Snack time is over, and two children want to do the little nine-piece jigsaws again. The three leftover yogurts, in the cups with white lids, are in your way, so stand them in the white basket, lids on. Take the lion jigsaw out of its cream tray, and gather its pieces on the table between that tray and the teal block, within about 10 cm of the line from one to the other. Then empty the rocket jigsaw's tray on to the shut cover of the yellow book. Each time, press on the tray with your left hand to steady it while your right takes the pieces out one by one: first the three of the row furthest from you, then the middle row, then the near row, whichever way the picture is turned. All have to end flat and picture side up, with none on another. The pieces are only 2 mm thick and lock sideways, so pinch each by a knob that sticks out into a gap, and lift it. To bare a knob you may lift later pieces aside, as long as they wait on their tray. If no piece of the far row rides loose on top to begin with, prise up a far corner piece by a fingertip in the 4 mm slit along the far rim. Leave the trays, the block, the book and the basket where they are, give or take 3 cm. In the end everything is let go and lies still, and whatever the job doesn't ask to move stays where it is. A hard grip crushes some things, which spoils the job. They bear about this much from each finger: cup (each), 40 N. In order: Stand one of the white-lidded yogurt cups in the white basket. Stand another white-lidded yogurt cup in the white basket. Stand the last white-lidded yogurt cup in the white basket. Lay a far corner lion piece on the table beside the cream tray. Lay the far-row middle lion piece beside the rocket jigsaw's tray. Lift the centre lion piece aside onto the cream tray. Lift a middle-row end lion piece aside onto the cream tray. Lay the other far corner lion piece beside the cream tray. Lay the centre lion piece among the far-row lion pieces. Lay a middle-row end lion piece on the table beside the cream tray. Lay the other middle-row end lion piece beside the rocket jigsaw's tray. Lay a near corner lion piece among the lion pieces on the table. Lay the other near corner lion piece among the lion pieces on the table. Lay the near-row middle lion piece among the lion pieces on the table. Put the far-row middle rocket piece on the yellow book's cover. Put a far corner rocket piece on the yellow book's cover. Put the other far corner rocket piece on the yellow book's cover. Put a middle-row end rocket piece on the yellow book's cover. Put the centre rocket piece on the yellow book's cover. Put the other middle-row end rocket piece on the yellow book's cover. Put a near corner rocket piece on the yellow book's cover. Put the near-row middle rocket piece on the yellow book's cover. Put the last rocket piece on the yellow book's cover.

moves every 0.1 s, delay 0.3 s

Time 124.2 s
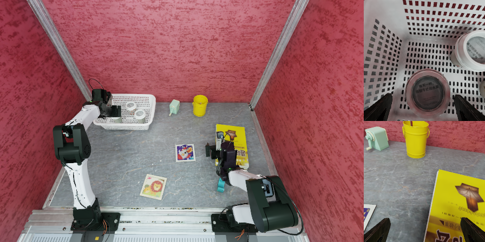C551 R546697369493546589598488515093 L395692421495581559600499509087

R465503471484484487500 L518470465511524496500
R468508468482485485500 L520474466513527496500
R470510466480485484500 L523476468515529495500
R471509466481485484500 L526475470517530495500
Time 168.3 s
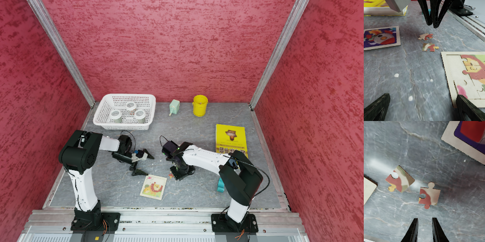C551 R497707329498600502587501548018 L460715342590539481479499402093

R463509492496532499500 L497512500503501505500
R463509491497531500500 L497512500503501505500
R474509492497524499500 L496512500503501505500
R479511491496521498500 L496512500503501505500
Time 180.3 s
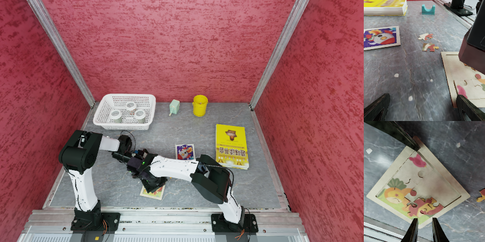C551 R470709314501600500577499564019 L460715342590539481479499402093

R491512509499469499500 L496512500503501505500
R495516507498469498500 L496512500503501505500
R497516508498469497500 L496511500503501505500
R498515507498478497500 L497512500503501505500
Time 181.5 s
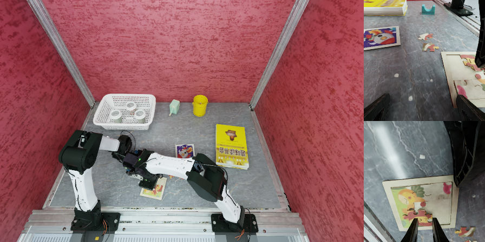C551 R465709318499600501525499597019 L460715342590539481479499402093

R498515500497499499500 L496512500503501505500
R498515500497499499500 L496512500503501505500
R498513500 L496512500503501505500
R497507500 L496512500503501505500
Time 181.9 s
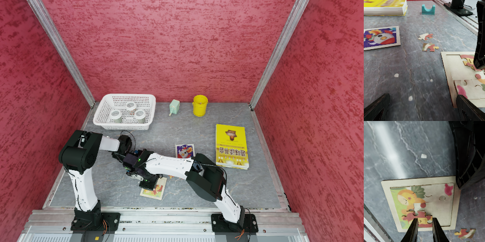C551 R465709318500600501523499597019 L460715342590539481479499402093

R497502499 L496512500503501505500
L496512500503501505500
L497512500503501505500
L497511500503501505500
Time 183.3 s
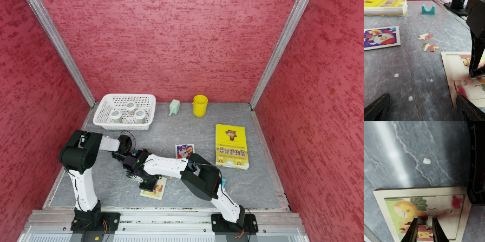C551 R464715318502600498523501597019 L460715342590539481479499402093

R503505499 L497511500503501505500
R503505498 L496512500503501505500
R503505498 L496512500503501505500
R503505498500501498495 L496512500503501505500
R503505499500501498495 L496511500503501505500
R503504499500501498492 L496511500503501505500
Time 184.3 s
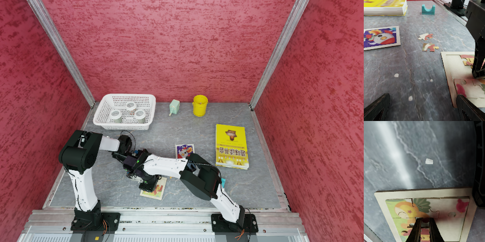C551 R464715317501600497525503597008 L460715342590539481479499402093

R503503500501500499495 L496511500503501505500
R502499501501500499505 L496511500503501505500
R502496501 L496511500503501505500
R502489501 L496511500503501505500
R501481501 L496512500503501505500
R501482501 L497512500503501505500
R500482501 L496511500503501505500
R498483501 L496511500503501505500
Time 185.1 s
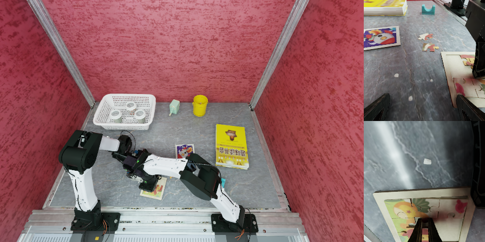C551 R464715317502600497525502597007 L460715342590539481479499402093

R496483501 L496511500503501505500
R496484501 L497512500503501505500
R496484501 L497512500503501505500
R496485501 L496511500503501505500
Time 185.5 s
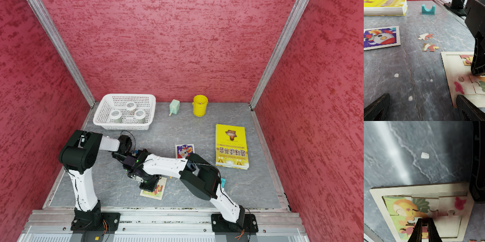C551 R466715317504600497525502597007 L460715342590539481479499402093

R497488501 L496511500503501505500
R498490500 L496512500503501505500
R498491500 L496511500503501505500
R498491500 L496511500503501505500
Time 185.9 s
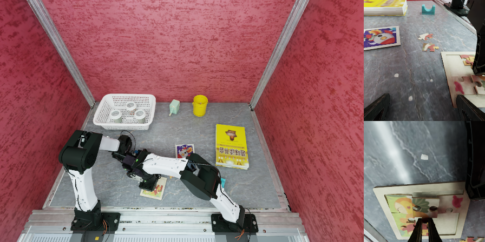C551 R465713317504600498525501597007 L460715342590539481479499402093

R497492501 L496511500503501505500
R498494500 L497512500503501505500
R498498500 L496512500503501505500
L496511500503501505500
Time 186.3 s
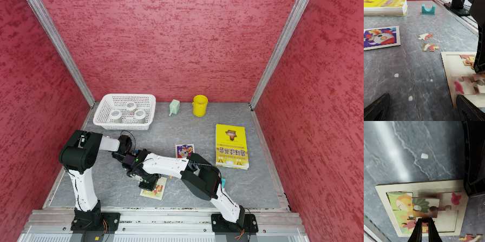C551 R465711318503600498525501597007 L460715342590539481479499402093

L496511500503501505500
L497512500503501505500
L496512500503501505500
L496511500503501505500
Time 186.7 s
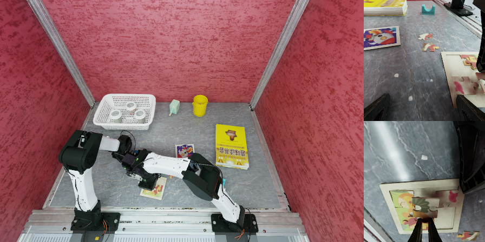C551 R465711318502600498525501597007 L460715342590539481479499402093

L496512500503501505500
L497512500503501505500
L496512500503501505500
R496504488500497500500 L496511500503501505500
R493506479501495500500 L496511500503501505500
R491508474501494500500 L496512500503501505500
R492509472501494499500 L496512500503501505500
R497509482501496499500 L496511500503501505500
R501511491 L497512500503501505500
R503515496 L497512500503501505500
R503513497 L496512500503501505500
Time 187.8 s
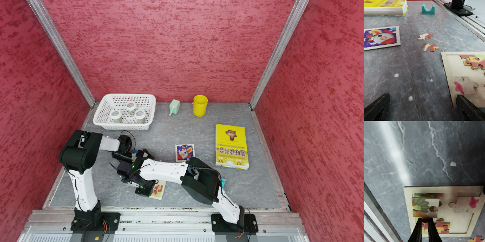C551 R461711310501600499519501598007 L460715342590539481479499402093

R502510497 L496511500503501505500
R502508497 L496512500503501505500
R503508497 L496512500503501505500
R503508497500499498514 L496511500503501505500
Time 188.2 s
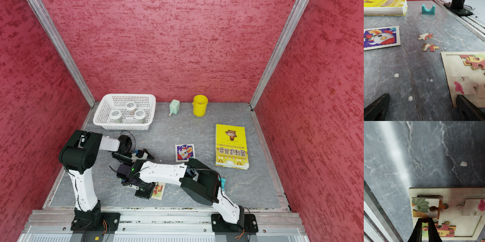C551 R461712309501600499519501598007 L460715342590539481479499402093

R503508497500499498511 L496512500503501505500
R503507497500499498507 L497511500503501505500
R503506498 L497512500503501505500
R502505499 L496512500503501505500
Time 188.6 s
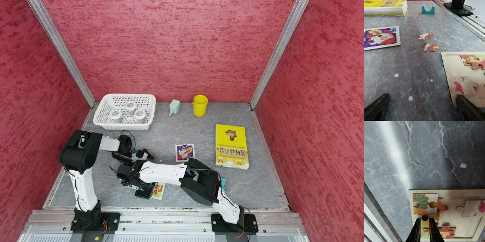C551 R461713309501600499519500598019 L460715342590539481479499402093

R501504500 L496512500503501505500
R501500500 L496511500503501505500
R501497500 L496511500503501505500
R501491500 L496512500503501505500
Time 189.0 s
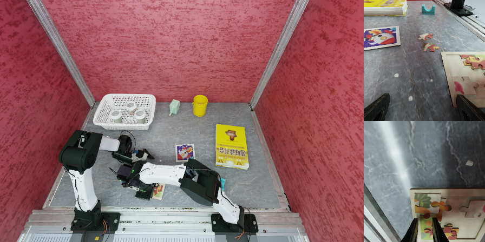C551 R462714309502600500518500598018 L460715342590539481479499402093

R500485500 L496512500503501505500
R499485500 L496512500503501505500
R498486501 L496511500503501505500
R499489501 L497511500503501505500
R499491500 L497512500503501505500
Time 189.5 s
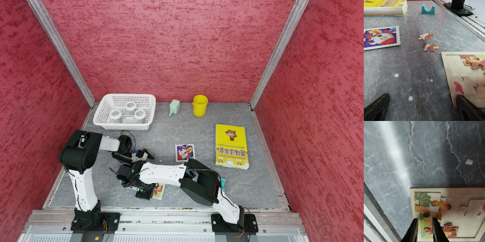C551 R462713309503600499518500598018 L460715342590539481479499402093

R499491500 L496512500503501505500
R498491501 L496512500503501505500
R498492501 L496511500503501505500
R498494501 L496511500503501505500
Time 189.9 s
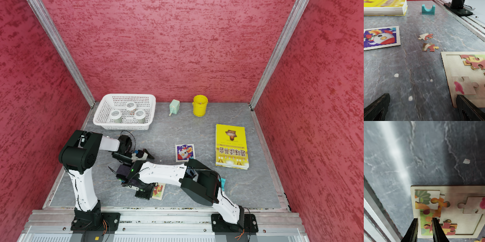C551 R462712309503600499518500598018 L460715342590539481479499402093

R500496500 L496512500503501505500
R500497500 L496512500503501505500
R500498500 L497511500503501505500
R499498500 L497511500503501505500
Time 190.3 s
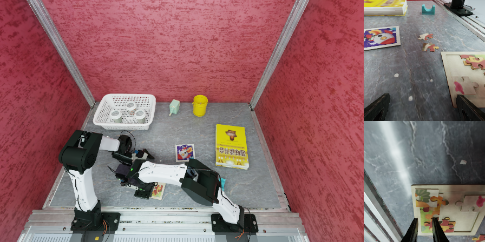C551 R462711309503600499518500598018 L460715342590539481479499402093

R499498500 L496512500503501505500
R499498500 L496512500503501505500
R499498500 L496511500503501505500
R499498500 L496511500503501505500
L496512500503501505500
L496512500503501505500
L496512500503501505500
L496511500503501505500
L496512500503501505500
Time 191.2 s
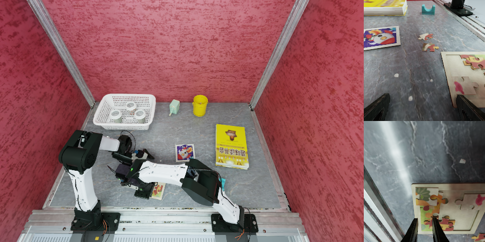C551 R462710309502600499518500598018 L460715342590539481479499402093

R507501500500508500500 L497511500503501505500
R514501501500516500500 L497512500503501505500
R521501501500523500500 L496511500503501505500
R523502503500526501500 L496512500503501505500
R522503504500528501500 L496511500503501505500
R521504505500529501500 L497511500503501505500
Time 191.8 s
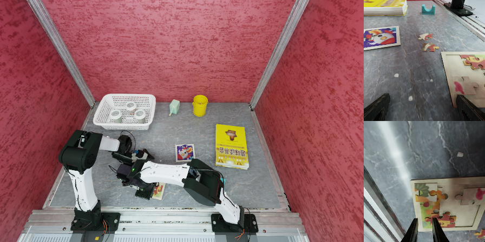C551 R465709308502600499527500596018 L460715342590539481479499402093

R520505507499530501500 L496512500503501505500
R519505506499531501500 L496512500503501505500
R514505507499531501500 L496511500503501505500
R510505506499530501500 L496512500503501505500
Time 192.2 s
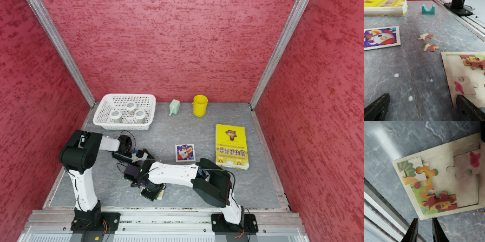C551 R472709307502600499550500586018 L460715342590539481479499402093

R505505507499530501500 L496512500503501505500
R503506507499530500500 L496512500503501505500
R498506508498531500500 L497511500503501505500
R494506509498531500500 L497511500503501505500
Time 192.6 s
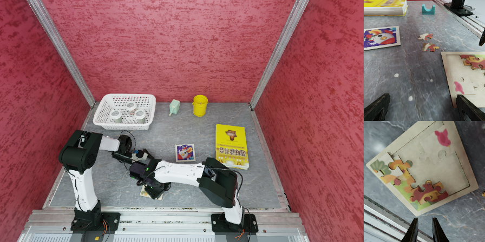C551 R475708309501600500572500570018 L460715342590539481479499402093

R487505510498531500500 L496511500503501505500
R482507511498530500500 L496511500503501505500
R481511511498530499500 L496511500503501505500
R485515510497530497500 L496512500503501505500
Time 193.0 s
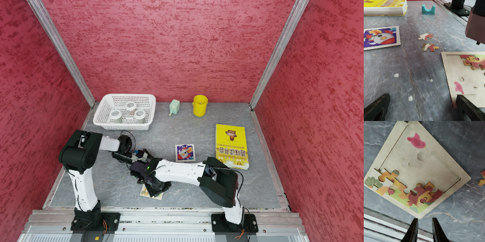C551 R473707310498600500588502547018 L460715342590539481479499402093

R486515510496531496500 L496512500503501505500
R486514510496531496500 L496512500503501505500
R493514507497523496500 L496511500503501505500
R496515507497521495500 L496511500503501505500
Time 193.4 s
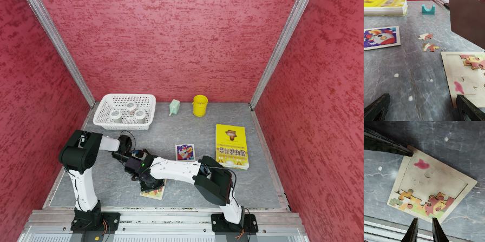C551 R465706313494600501597505522018 L460715342590539481479499402093

R497515506497520495500 L497512500503501505500
R494515507497519495500 L497512500503501505500
R499516506497515495500 L496511500503501505500
R503518506497511495500 L496511500503501505500
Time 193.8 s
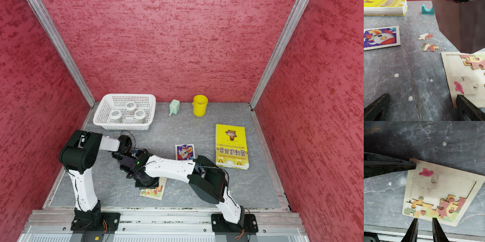C551 R460706315493600501600507502018 L460715342590539481479499402093

R505521507497509494500 L496511500503501505500
R504522508497509495500 L496512500503501505500
R503524509497508495500 L496512500503501505500
R504522509498507495500 L496511500503501505500
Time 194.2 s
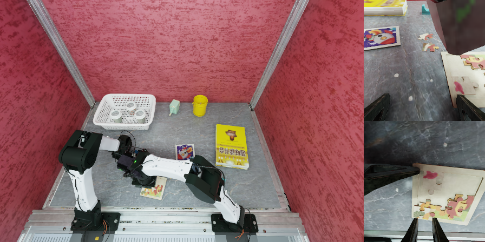C551 R458706316493600502599507491018 L460715342590539481479499402093

R503520507498505496500 L497511500503501505500
R502517506498504496500 L497511500503501505500
R502516505499503497500 L496511500503501505500
R502516505499503497500 L496512500503501505500
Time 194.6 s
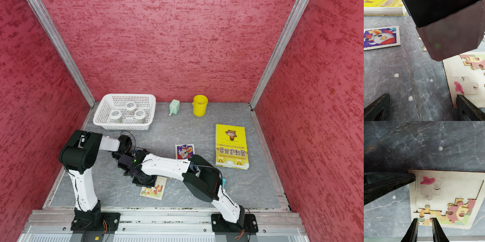C551 R458709317495600501599505485018 L460715342590539481479499402093

R503516505498503496500 L496512500503501505500
R504517505498502496500 L496511500503501505500
R503514504499502497500 L496511500503501505500
R503509502 L496512500503501505500
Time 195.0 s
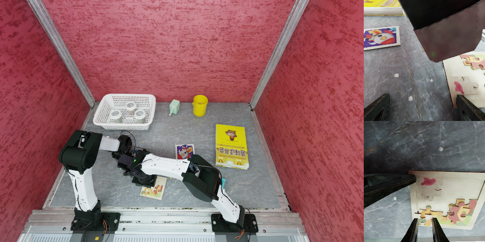C551 R458709318495600501599505484018 L460715342590539481479499402093

R501503500 L496512500503501505500
L496511500503501505500
R501501499 L497511500503501505500
R502502499 L497511500503501505500
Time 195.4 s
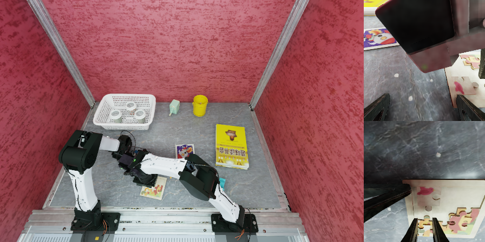C551 R458712319497600500598503482018 L460715342590539481479499402093

R502502499 L496511500503501505500
R502502499 L496511500503501505500
L496512500503501505500
L496512500503501505500
L496511500503501505500
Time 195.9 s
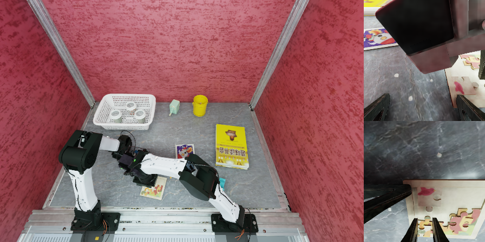C551 R458712319497600500598503482018 L460715342590539481479499402093

L496511500503501505500
L497512500503501505500
R502504503499501498500 L496512500503501505500
R504509505499502497500 L496511500503501505500
R505512504499502497500 L496511500503501505500
R504511504499502497500 L497511500503501505500
R503507503 L496511500503501505500
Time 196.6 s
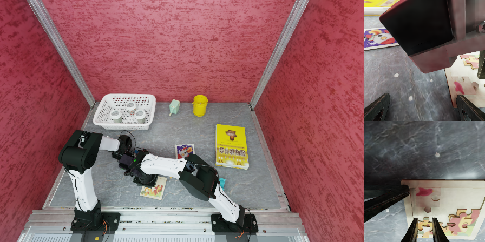C551 R459714319498600500598502482018 L460715342590539481479499402093

R502505502 L496512500503501505500
R502505502 L496511500503501505500
R502505502 L497511500503501505500
R502505502 L496511500503501505500
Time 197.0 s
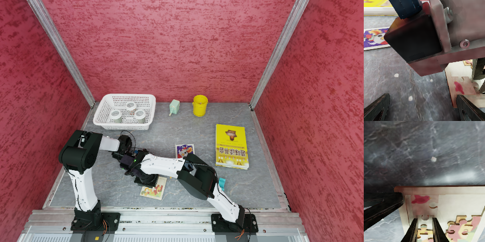C551 R460715319500600499598500481018 L460715342590539481479499402093

R502505502 L496512500503501505500
R502505502499501498495 L496511500503501505500
R501504502499500498495 L497511500503501505500
R502504501499500498492 L496512500503501505500
R504504501500500498493 L496511500503501505500
R505503501500500498495 L496511500503501505500
R506503500500500497495 L496512500503501505500
R506503500500500497495 L496511500503501505500
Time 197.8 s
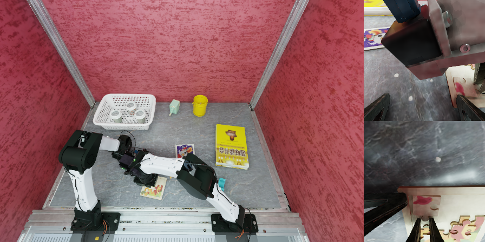C551 R458715320499600499598501481008 L460715342590539481479499402093

R506502500500500498495 L496511500503501505500
R505499500500500498505 L497511500503501505500
R505496500 L497511500503501505500
R505489501 L496511500503501505500
R505481500 L496512500503501505500
R504482500 L496511500503501505500
R503482501 L496511500503501505500
R499482502 L496511500503501505500
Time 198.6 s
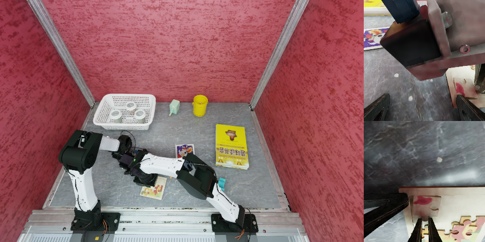C551 R459715320500600498598500480008 L460715342590539481479499402093

R498483502 L496511500504501505500
R497483502 L497512500503501505500
R496483502502500502500 L497511500503501505500
R494483502502500503500 L496511500503501505500
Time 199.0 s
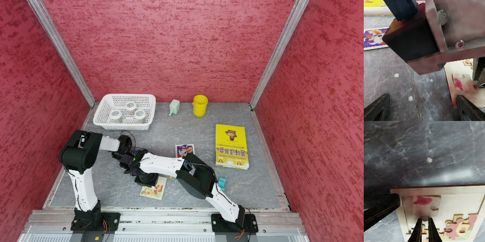C551 R461715319503600497598497480008 L460715342590539481479499402093

R492485503502500504500 L496512500504501505500
R492489500501499504500 L496512500504501505500
R493492497501499504500 L496512500503501505500
R494493497500499504500 L496512500503501505500
